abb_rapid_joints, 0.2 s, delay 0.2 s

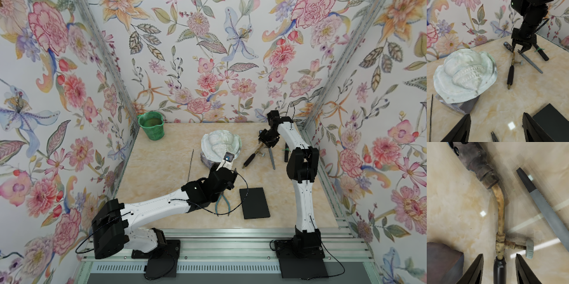R joints 5 144 134 -67 -8 46, 535 -232 71, 21 17 -96, -61 -74 -27, 35. L joints -62 77 55 -8 -32 -14, 269 -2 243, 82 -39 -41, -45 -89 -6, 54. Camera -133 61 901, 64 0 -77, 0 -100 0
T_ROB_R: MoveAbsJ [4.8,143.7,134.3,-67.4,-8.5,45.8], vmax, fine, tool0;
T_ROB_R: g_MoveTo 34.6;
T_ROB_L: MoveAbsJ [-62.1,76.8,54.8,-8.0,-32.3,-13.8], vmax, fine, tool0;
T_ROB_L: g_MoveTo 54.2;

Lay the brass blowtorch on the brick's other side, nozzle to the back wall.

T_ROB_R: MoveAbsJ [4.8,144.3,134.3,-67.0,-8.1,45.8], vmax, fine, tool0;
T_ROB_R: g_MoveTo 35.2;
T_ROB_L: g_MoveTo 54.6;
